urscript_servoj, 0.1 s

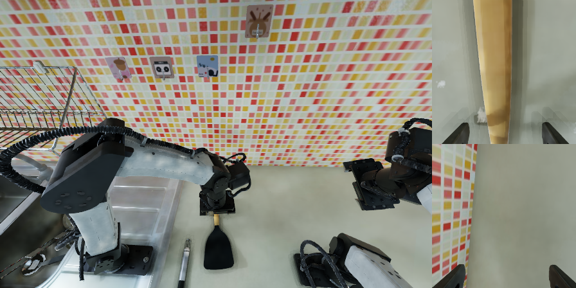R joints -25 45 42 -55 0 61, 188 -397 155, 48 -22 -85, -88 -14 -46, 80. L joints -63 108 67 -48 0 -69, 149 17 19, 0 -1 -100, 10 -99 1, 67. Camera -80 -4 565, 73 6 -68, 5 -100 -3
servoj([-0.4377, 0.7815, 0.7245, -0.9605, 0.0007, 1.0561]) # right
rq_move(38) # right
servoj([-1.0938, 1.8858, 1.1708, -0.8455, 0.0082, -1.1956]) # left
rq_move(72) # left

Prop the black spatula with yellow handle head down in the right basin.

servoj([-1.0933, 1.8997, 1.1447, -0.8249, 0.0104, -1.1987]) # left
rq_move(69) # left
